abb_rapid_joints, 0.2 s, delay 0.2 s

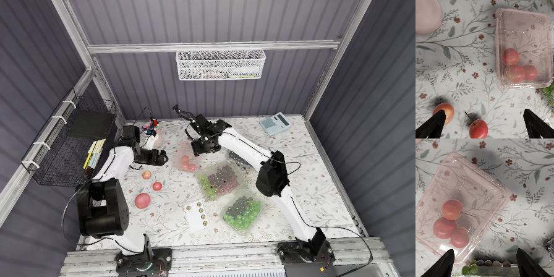R joints 43 141 139 -65 4 23, 424 72 120, 33 21 -92, 33 -94 -10, 75. L joints 5 92 69 -43 22 15, 378 281 134, 41 -32 -85, -28 -94 22, 92. Camera -127 64 870, 64 -2 -77, -4 -100 -1
T_ROB_R: MoveAbsJ [42.9,141.0,139.1,-65.0,4.3,23.5], vmax, fine, tool0;
T_ROB_R: g_MoveTo 74.5;
T_ROB_L: MoveAbsJ [5.0,92.5,68.8,-42.5,21.6,14.5], vmax, fine, tool0;
T_ROB_L: g_MoveTo 92.1;

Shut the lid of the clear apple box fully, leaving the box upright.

T_ROB_R: MoveAbsJ [42.9,141.2,127.7,-58.3,3.0,22.5], vmax, fine, tool0;
T_ROB_R: g_MoveTo 63.8;
T_ROB_L: g_MoveTo 92.6;
